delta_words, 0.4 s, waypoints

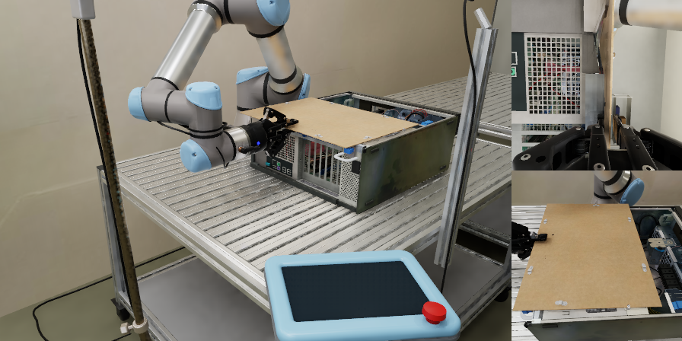R 95 348 1140, 77 -4 64, -3 -100 -3, 17. Camera 525, 0 39 92, 100 0 0

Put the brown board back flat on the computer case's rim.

R left 1 near 1 tipaway 0 open 65
